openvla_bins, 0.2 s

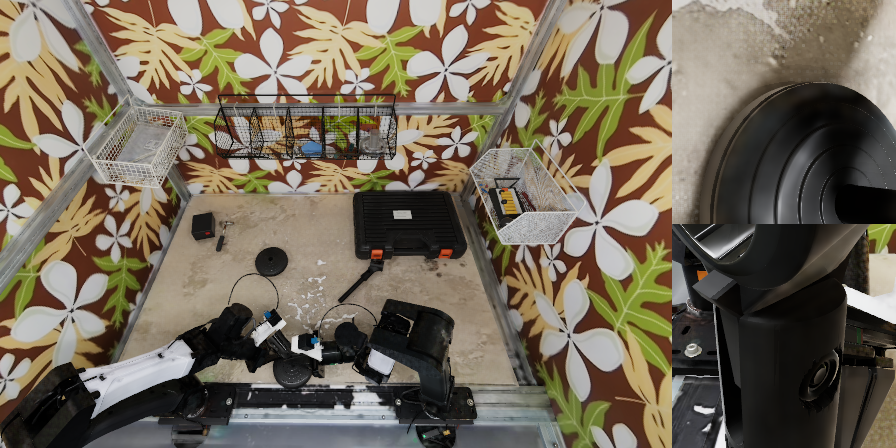R -123 344 751, -98 17 13, -5 -77 64, 16. L -158 363 805, 72 43 55, 50 24 -83, 0. Camera 889, -2 -62 -79

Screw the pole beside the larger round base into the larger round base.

130 133 135 123 141 132 0 128 128 128 128 128 128 0
